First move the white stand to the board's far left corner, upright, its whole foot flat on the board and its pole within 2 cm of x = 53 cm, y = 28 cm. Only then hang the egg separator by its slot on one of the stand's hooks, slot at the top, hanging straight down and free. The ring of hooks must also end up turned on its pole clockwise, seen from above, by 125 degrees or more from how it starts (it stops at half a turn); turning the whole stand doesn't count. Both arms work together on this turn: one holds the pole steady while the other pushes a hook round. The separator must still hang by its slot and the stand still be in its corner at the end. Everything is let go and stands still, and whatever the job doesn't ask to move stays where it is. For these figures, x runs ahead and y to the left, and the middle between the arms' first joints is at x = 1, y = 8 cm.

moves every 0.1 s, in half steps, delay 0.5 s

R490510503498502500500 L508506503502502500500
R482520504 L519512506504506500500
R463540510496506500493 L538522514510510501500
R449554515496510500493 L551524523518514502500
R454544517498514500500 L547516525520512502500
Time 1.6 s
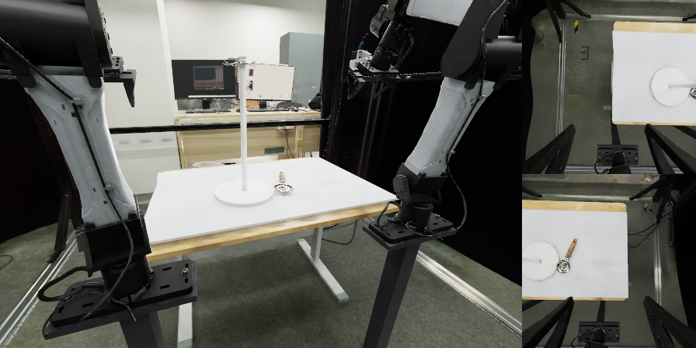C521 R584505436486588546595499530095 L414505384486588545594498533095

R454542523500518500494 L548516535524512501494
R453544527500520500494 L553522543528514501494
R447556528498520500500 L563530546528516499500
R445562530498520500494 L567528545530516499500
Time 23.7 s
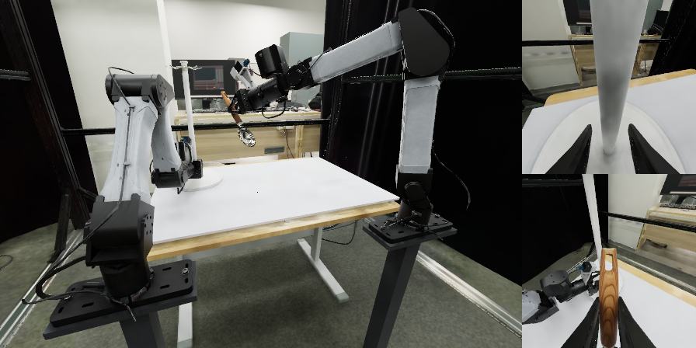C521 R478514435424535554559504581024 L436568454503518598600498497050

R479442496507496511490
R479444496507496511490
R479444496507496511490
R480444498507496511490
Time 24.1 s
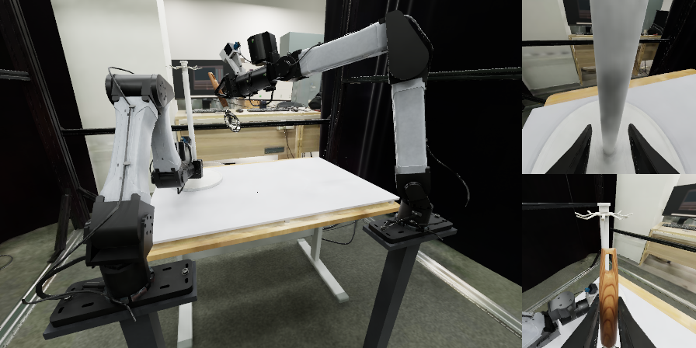C521 R469503438418524552554502584024 L436568454503518598600498497050

R483448496505496512490
R489452493505496512490
R493454491505496512490
R495452490505496513490
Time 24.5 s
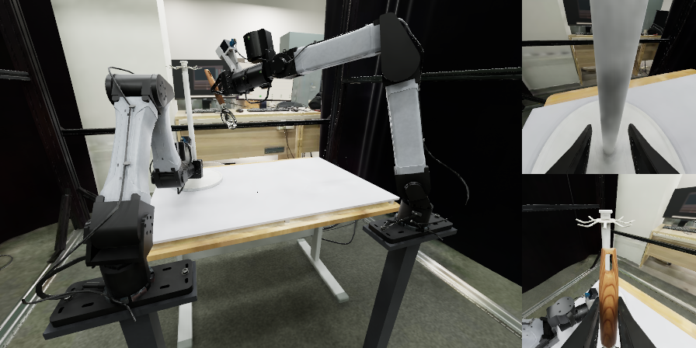C521 R466501439418524552554501584024 L436568454503518598600498497050

R495452490507496513490
R495450490507496513490
R495452492507498513490
R495456492505498513490
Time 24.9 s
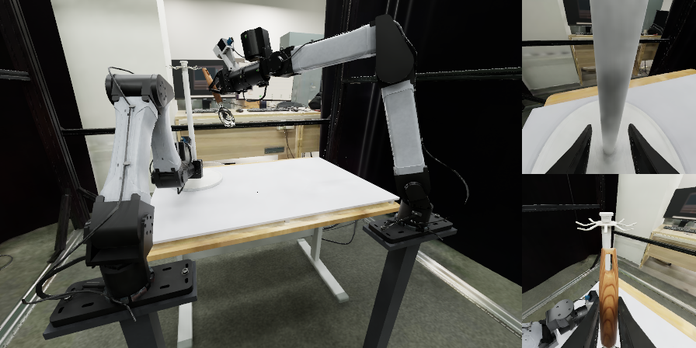C521 R464500440418524552554501584024 L436568454503518598600498497050

R497466494505498510490
R499480494503498506490
R502486496
R502492498
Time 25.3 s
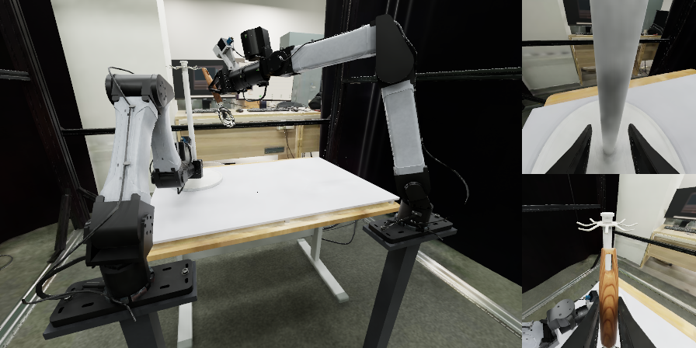C521 R464500440418524551553501585024 L436568454503518598600498497050

R502492498
R502494498
R502494498
R504496500
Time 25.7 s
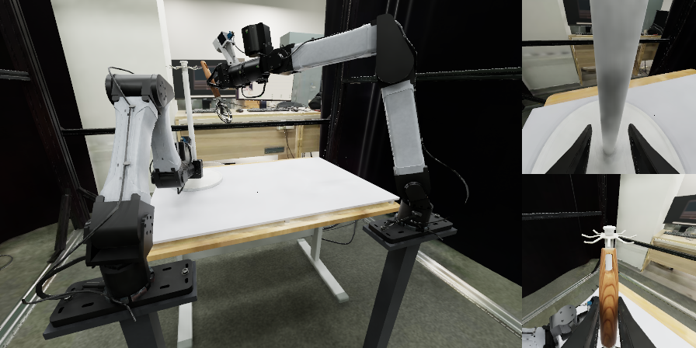C521 R463496439416519551552502585024 L436568454503518598600498497050

R504496500
R504496500
R504496500
R504496500
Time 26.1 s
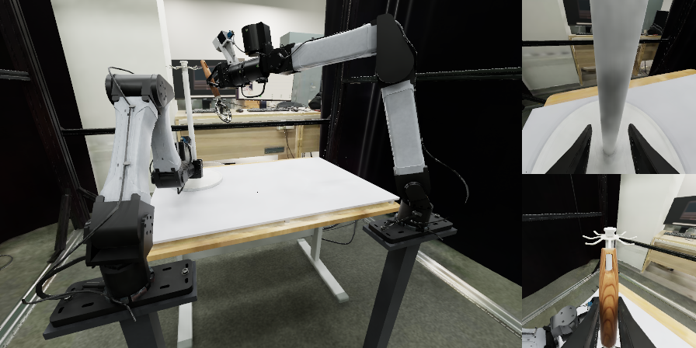C521 R463495439416518551552502585024 L436568454503518598600498497050

R504496500
R504496500
R502498500
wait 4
R498502502502502504490
R496500502505500510490
R491500507512500521490
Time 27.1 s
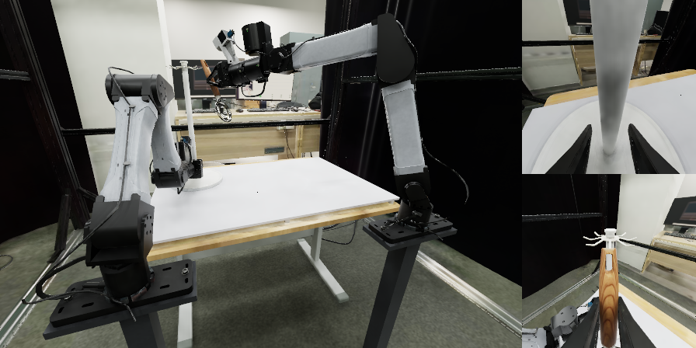C521 R463495439416518551552502585024 L436568454503518598600498497050

R485504512517500530490
R477504514522500540490
R474498517527500545490
R468504522527500541490
R464524524519500530490
R470534521514500519490
R474534519507500509490
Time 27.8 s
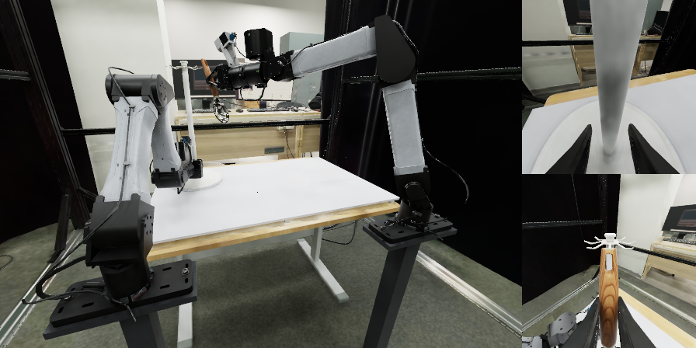C521 R462494439415508552552502585024 L436568454503518598600498497050

R476530517505500506490
R474530519
R474532519
R474540519
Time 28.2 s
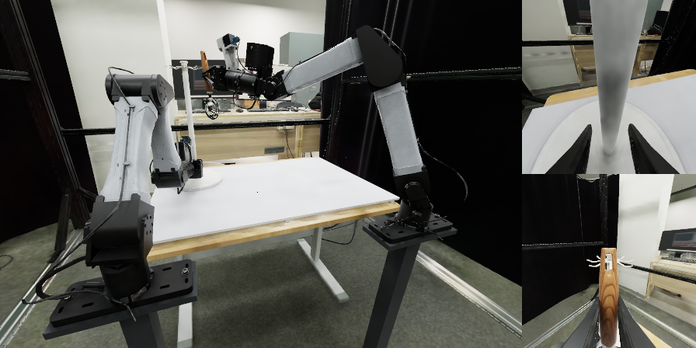C521 R458491441415484551551503586024 L436568454503518598600498497050

R474546519499500494490
R476548519497500492490
R480550516497500492490
R482552516497502492490
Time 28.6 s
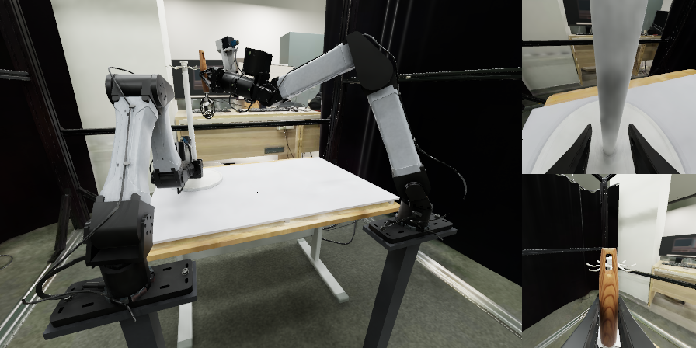C521 R456490442416478550551503586024 L436568454503518598600498497050

R482552516497502492490
R482552516497502492490
R485548514497502492490
R493530511
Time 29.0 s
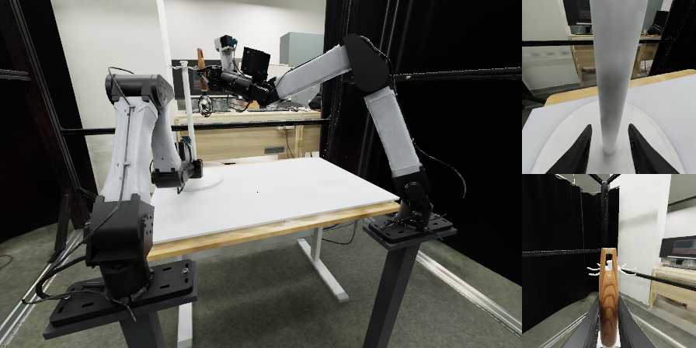C521 R455488443416476549550503586024 L436568454503518598600498497050

R501508506
R504496504
R504496504
R502496502
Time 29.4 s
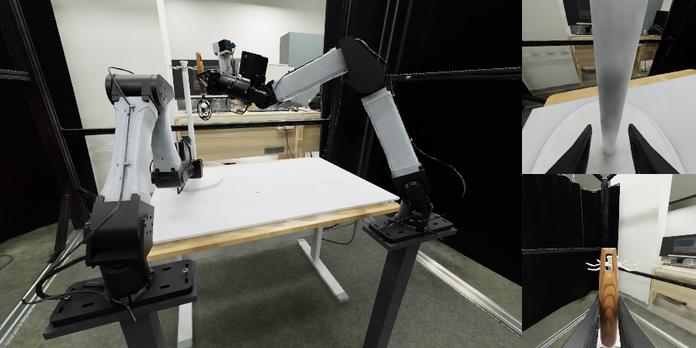C521 R453493444416479550550503586024 L436568454503518598600498497050

R502496500
R502496500
hold
hold
R502496498
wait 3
R502498500498498502490
R502498500496498502490
R500498500492498505490
R500500500487496507490
R496500502489496507490
R492502503491496507490
R487504507492498505490
R483506512494498505490
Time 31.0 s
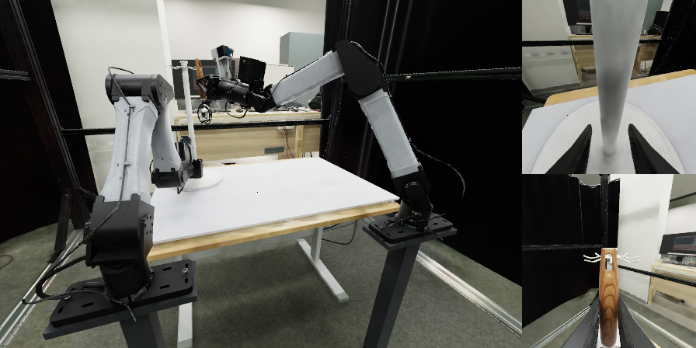C521 R452495445416480550551502586024 L436568454503518598600498497050

R477512514
R475524515
R473530515
R475530515
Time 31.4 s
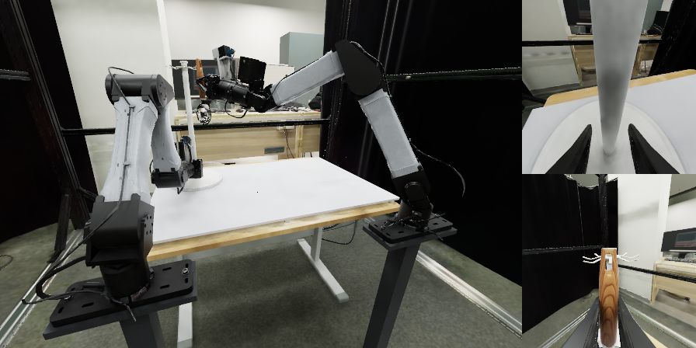C521 R452495445416480550550507586024 L436568454503518598600498497050

R479526510
R481526510
R481526512
R483526510
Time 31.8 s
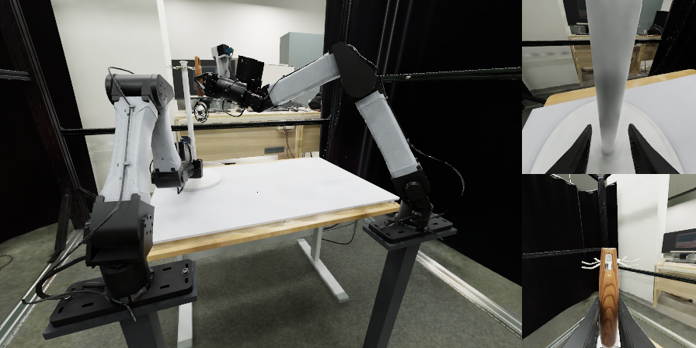C521 R450494446416477550549509587024 L436568454503518598600498497050

R483528510
R485530508
R487526507
R488524505
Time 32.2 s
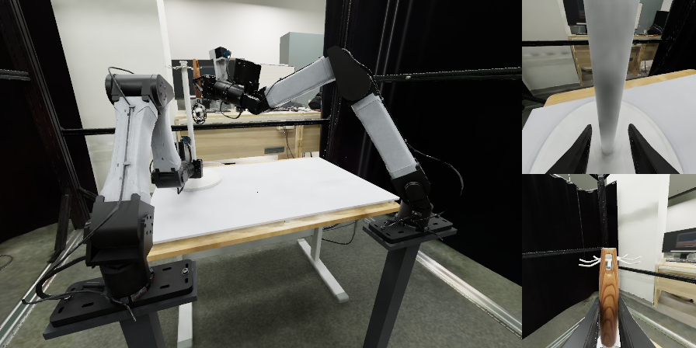C521 R449495447416477550549509587024 L436568454503518598600498497050

R488522505
R488520505
R488520505
R490520505
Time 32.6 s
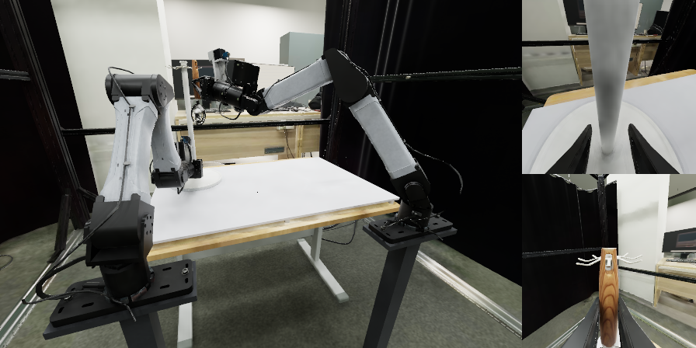C521 R448496448416477550549509586024 L436568454503518598600498497050

R494516503
R498508500
hold
hold
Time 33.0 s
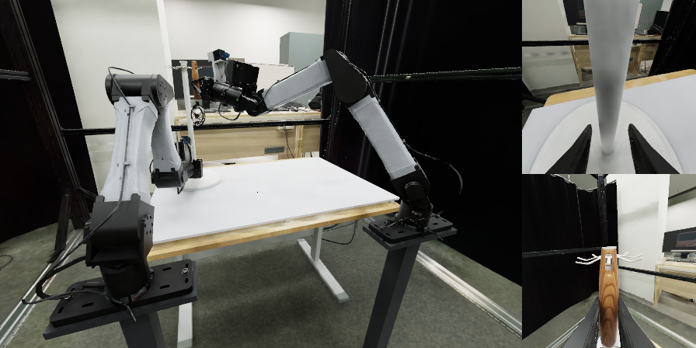C521 R447497448416477550549509586024 L436568454503518598600498497050

R500502500500500498509
hold
hold
hold
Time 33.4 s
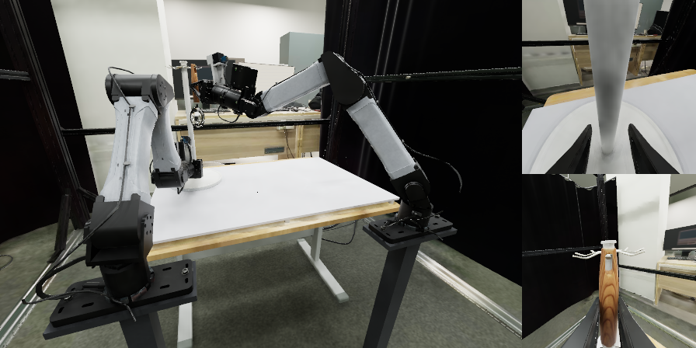C521 R446499448416479550549510587024 L436568454503518598600498497050

hold
R500502500500500498516
R500502500500500498516
R500500500500500500510
hold
R500496500
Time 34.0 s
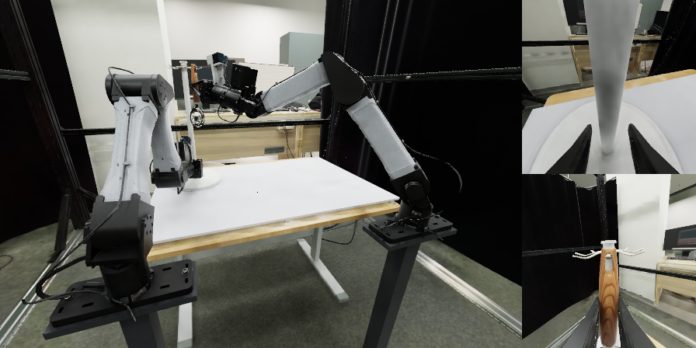C521 R446499448416479550549510587024 L436568454503518598600498497050

R500496500
R508496495 L500502502
R513496493 L500500504
R532494482 L501500506
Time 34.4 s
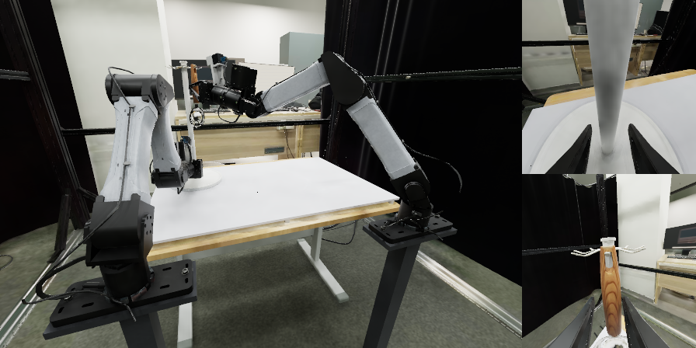C521 R446499448416480550549510587039 L436568454503518598600498497050

R550492475 L501500508
R561462487504496504500 L501500510
R565424507511494509500 L499500512
R560402536513490511500 L499500512
R552412551513488507500 L501502512
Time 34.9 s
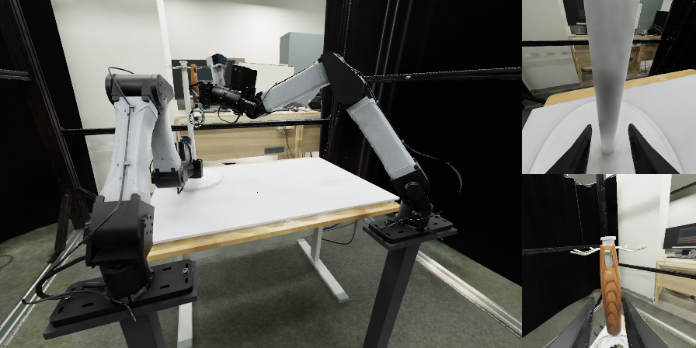C521 R446500448416480550549510587039 L436568454503518598600498497050

R535432545510486503500 L501504508
R523438542508482499500 L501506508498500500484
R512448539506478495500 L501508506498500500484
R501468530503480494500 L500512504496500500491
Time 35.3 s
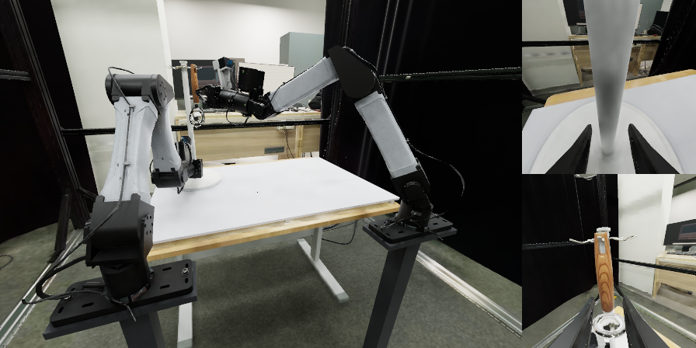C521 R453501449414484549548509587039 L436568455503518598600498497050

R482496534499478492500 L502514500496500500489
R461528530493478487500 L502516498496500500489
R454540525491480487500 L500514498496498500493
R455544515489482487500 L500512498498498500486
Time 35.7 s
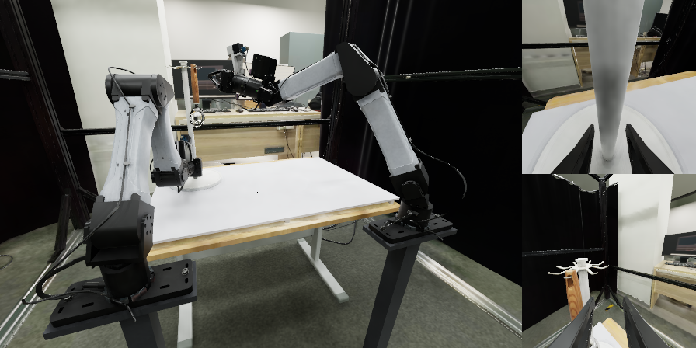C521 R461488460414477545545505589039 L436567456503516599600498497039

R463534510491484489500 L498512498498498500487
R467524508493486493500 L500510498498500500492
R471524509493488493500 L500510498498500498492
R473528511491490493500 L500510498498500498492
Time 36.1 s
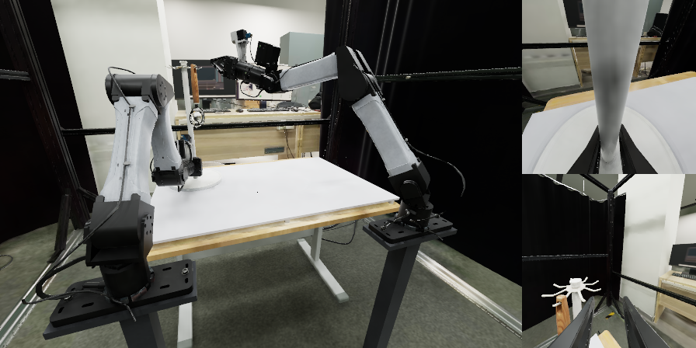C521 R461478466411473537538500592039 L436567456503517599600498497024

R477532511491494493500 L502510498
R477534511491494493500 L502510498498500498482
R477532511491494493500 L500510498
R477528512491494493500 L500510498
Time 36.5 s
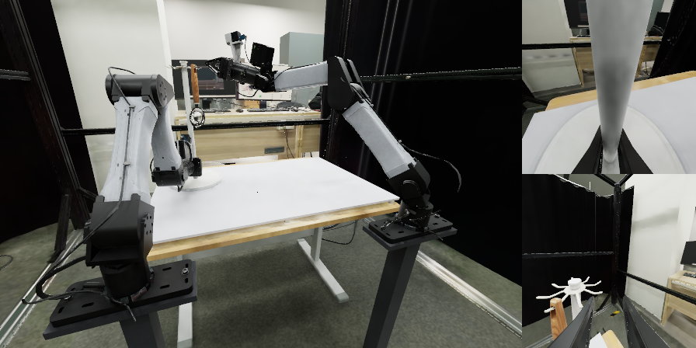C521 R456479468407475529530500595039 L436567456502517599600499498019

R481532510491496493500 L500508498
R485536510491498493500 L500508498
R489538509491500493500 L500508498
R489534509491500495500 L500508498
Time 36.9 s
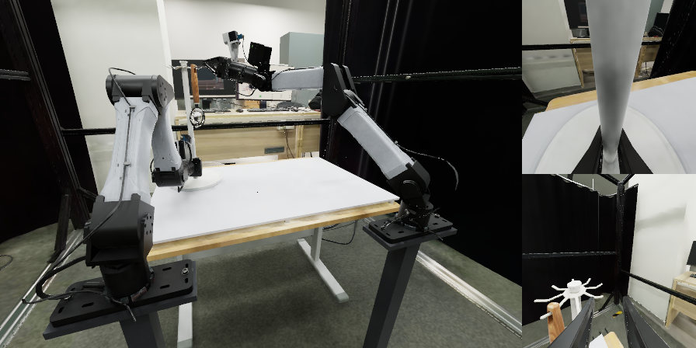C521 R453479468406476525526500597039 L436567456502516599600500498019

R489534509493500495500 L502508498
R491534509493500495500 L502508498
R491530507493500495500 L500508498
R494522505496500496500 L500508498
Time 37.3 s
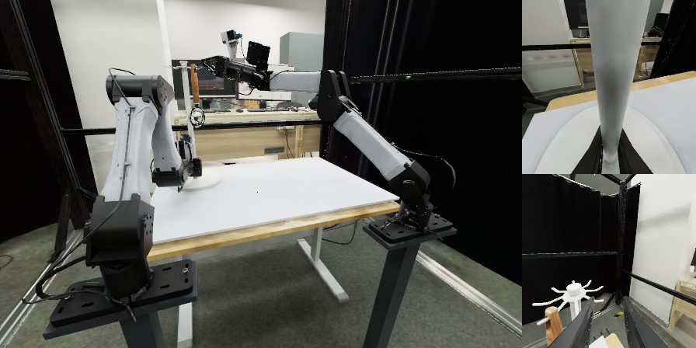C521 R452478468406476524524501597039 L436567456502516599600500498019

R496514502 L500508498
R496510502 L502508498
R498506502 L500508498
R498504500 L500508498
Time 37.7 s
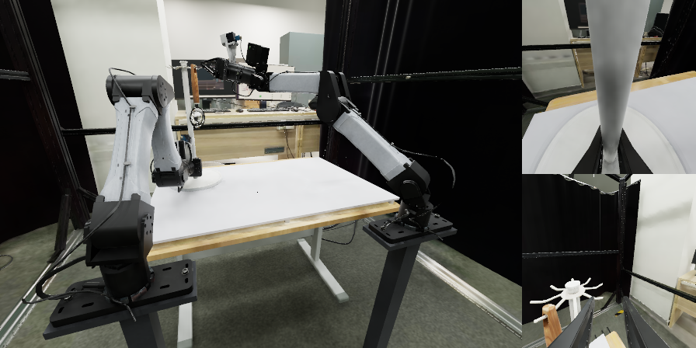C521 R451480469405478524524502597039 L436567456502516599600500498019

L500508498
R502496498 L500508498
R502496498 L502508498
L502508498
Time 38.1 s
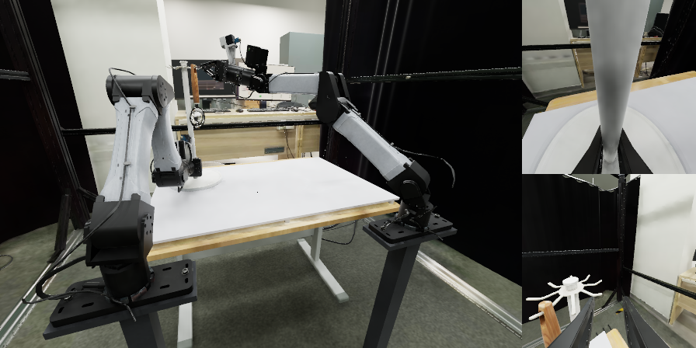C521 R451482469405479524524503597039 L436567456502516599600500498019

R502492498 L500508498
R502490498 L500508498
R502490498 L500506498
R502490498 L502508498
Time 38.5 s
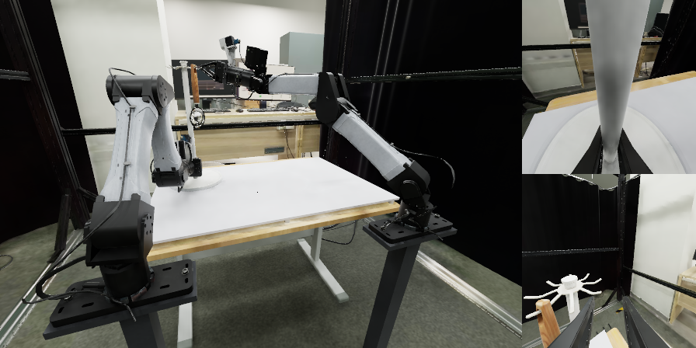C521 R451483469405480524524503597039 L436567456502516599600500498019

R502490498 L500508498
R502490498 L500508498
R502490498 L500506498
R502490498 L500506498
R502492498 L502508498
R502494498 L502508498
L500506498
L500508498
R500498496 L500508498
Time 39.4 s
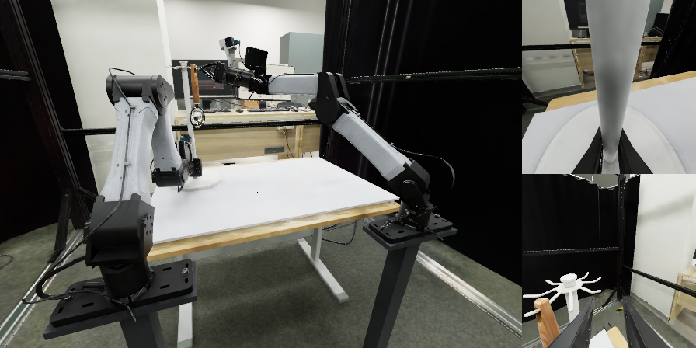C521 R451484470405480524524503597039 L436567456502516599600500498019

R499498492500502498500 L502506498
R500500482500506496500 L502508498
R499500474497510492500 L500508498
R502484464499514494500 L500508498
R505454451506514499500 L500508498
R507442449508516501500 L500508498
R507446455508518501500 L500506498
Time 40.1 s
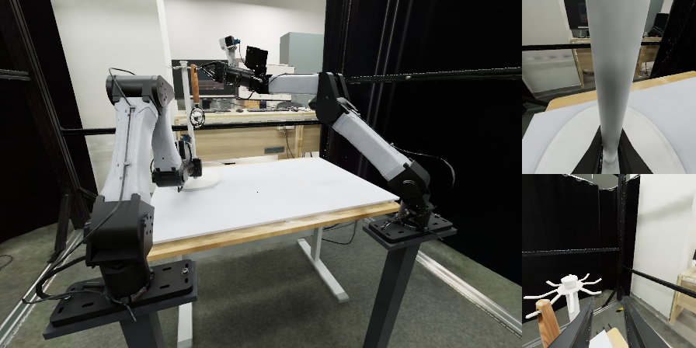C521 R451483469405480524524503597039 L436567456502516599600500498019

R504460463506520501500 L500506498
R502470466504520500500 L502508498
R500470466504520502500 L502506498
R500466466504520502500 L500506498
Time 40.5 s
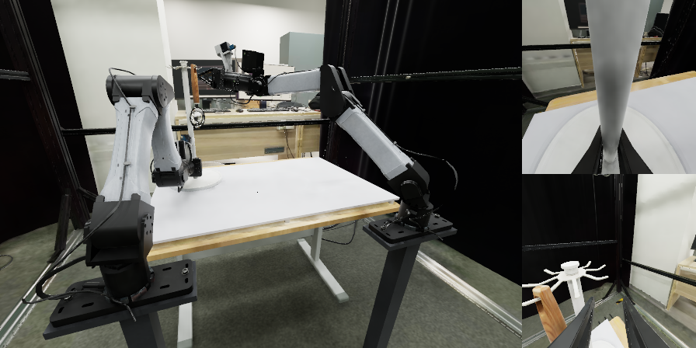C521 R449489465405488528528506596039 L436567456502516599600500498019

R500466466504520502500 L500508498
R500466464504518502500 L500506498
R502468462504518502500 L502506498
R502470462504518502500 L502506500
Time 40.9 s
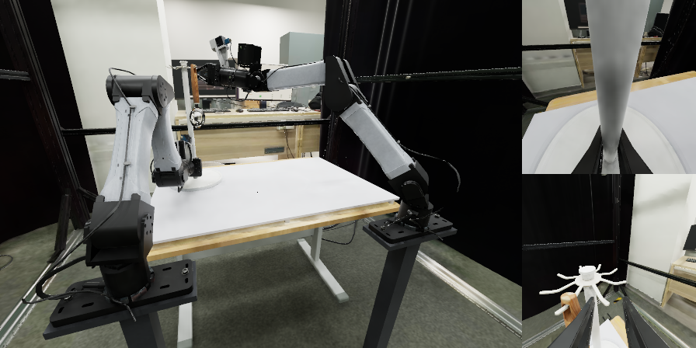C521 R447488460407489534534504594039 L436567456502516599600500498019

R500470462504518502500 L500504500
R500468462504518504500 L500504500
R498468462504518504500
R498468464504518504500
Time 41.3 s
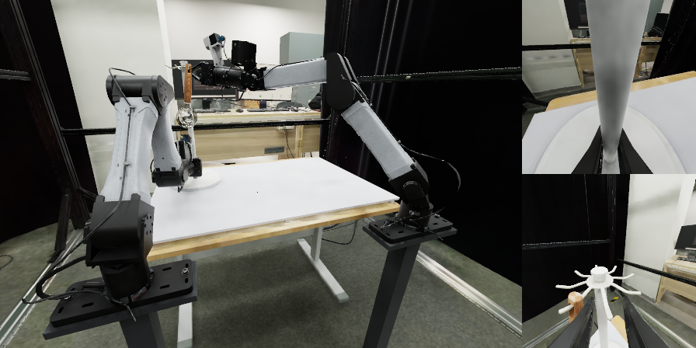C521 R445487455409490541541504591039 L436567456502516599600500498019

R496468464504518504500
R494468464506516503500
R492468467507516505500
R493474475507516505500
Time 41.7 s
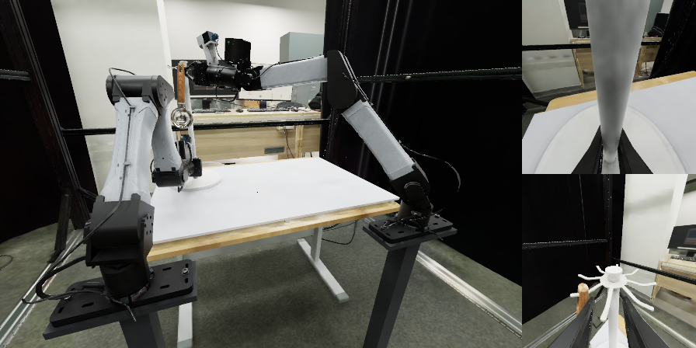C521 R442488450412490547547503588039 L436567456502516599600500498019

R494484483504514504500
R491494487504514502500
R487502489502512502500
R483510490502512500500
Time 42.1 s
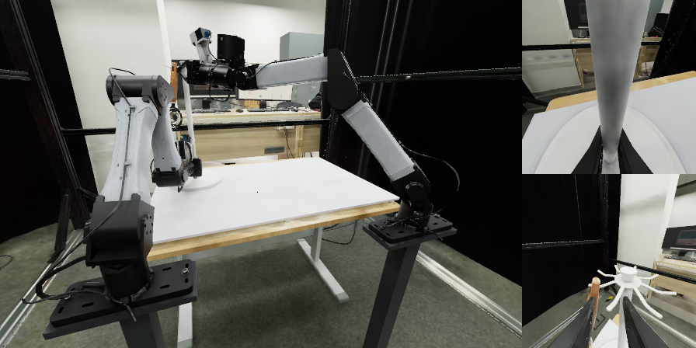C521 R440486444416489553553503585039 L436567456502516599600500498019

R485516494502510498500
R485518494502508498500
R485518492502508498500
R485518492502506498500
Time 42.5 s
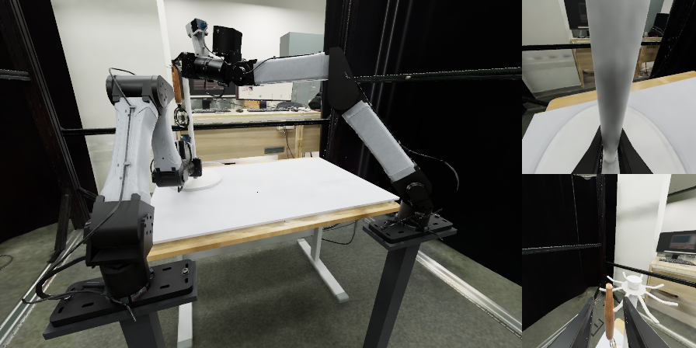C521 R439482441419486557557503582039 L436567456502516599600500498019

R487518493
R489518495
R489516495
R489516495
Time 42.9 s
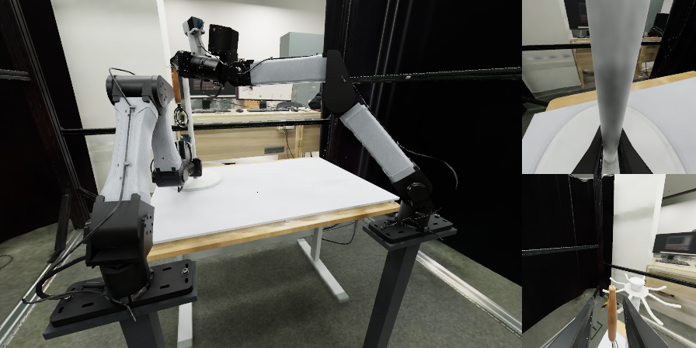C521 R438481440421484560560503580039 L436567456502516599600500498019

R492516497
R492514497
R494512499
R498508500
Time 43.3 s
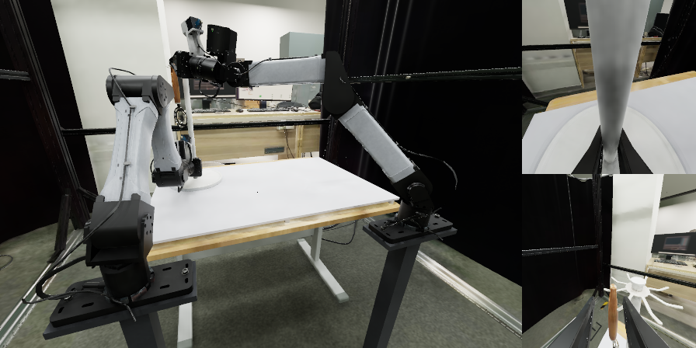C521 R437482440422484561561502579039 L436567456502516599600500498019

hold
R504494502
R504494502
R504494502
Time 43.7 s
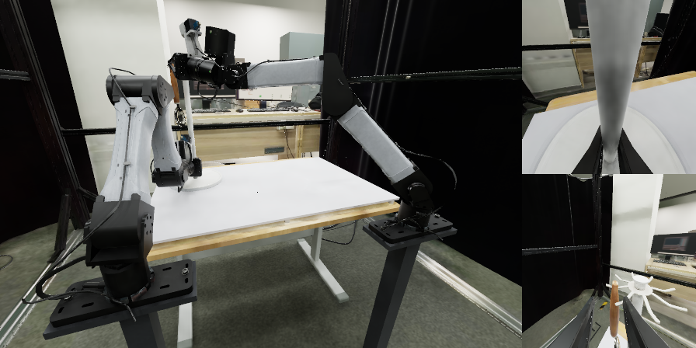C521 R436483439423484561562502579039 L436567456502516599600500498019

R504494502
R504494500
R504494500
R504494500
R504496500
R504494500
R504494500
R504494500
R504494500
R504494500
R504492500
R504490500
R504488500
R504488500
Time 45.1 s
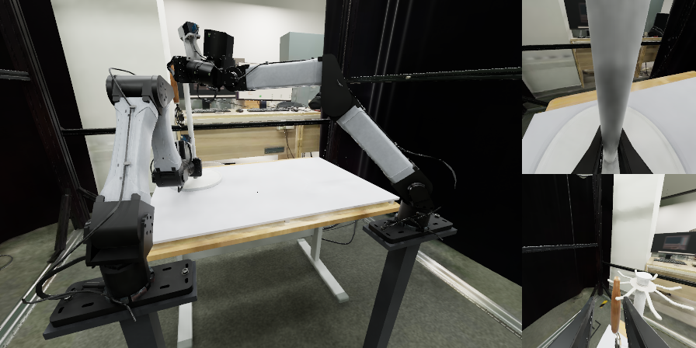C521 R435485439422485561562501579039 L436567456502516599600500498019

R512488495
R517488490
R534488480500496504500
R549480473503496508500
R558474474505492512500
R560462479506490515500
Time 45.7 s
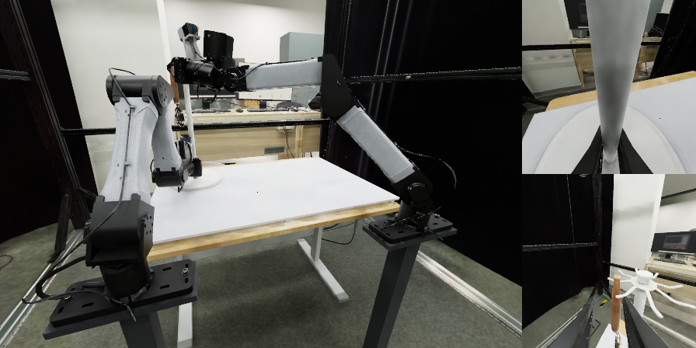C521 R435485439422486561562501579039 L436567456502516599600500498019

R555460504506486515500
R549468525505484513500
R533476547503484512500
R519488550501484510500
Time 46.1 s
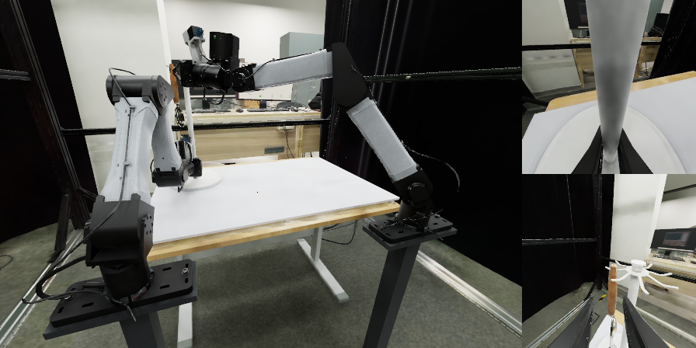C521 R441488437422491561562499579039 L436567456502516599600500498019

R490494535501484508500
R470496519501484506500
R461498512501488506500
R453520515498490500500
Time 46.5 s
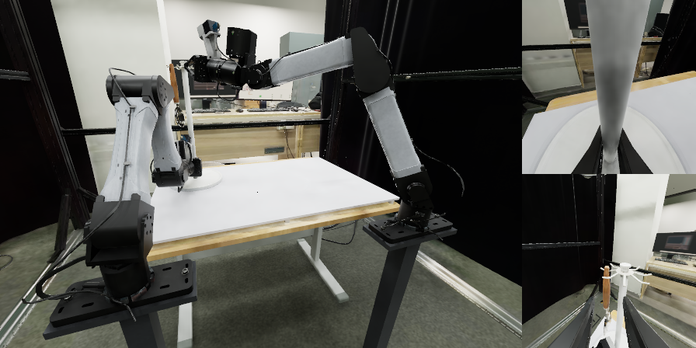C521 R450484437419487557558500582039 L436567456502516599600500498019

R452546517493494495500
R452554519493494493500
R456552519493496493500
R460546518493496493500
